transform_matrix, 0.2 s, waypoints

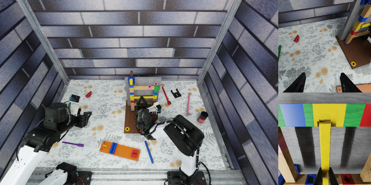R 410 -71 177, 100 2 -1, -1 -1 -100, 11. L 258 226 262, 79 -25 -57, -30 -95 0, 60. Camera -122 -53 875, 64 0 -77, 0 -100 0
right matrix: 0.024 -0.005 1.000 0.410 -1.000 -0.009 0.024 -0.071 0.009 -1.000 -0.005 0.177; gripper: 0.011
left matrix: 0.540 -0.302 0.785 0.258 -0.175 -0.953 -0.246 0.226 0.823 -0.004 -0.568 0.262; gripper: 0.060

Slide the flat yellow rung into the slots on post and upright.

right matrix: 0.014 -0.008 1.000 0.413 -1.000 -0.006 0.014 -0.071 0.006 -1.000 -0.008 0.176; gripper: 0.000
left matrix: 0.542 -0.307 0.782 0.258 -0.177 -0.952 -0.250 0.226 0.821 -0.003 -0.571 0.262; gripper: 0.061
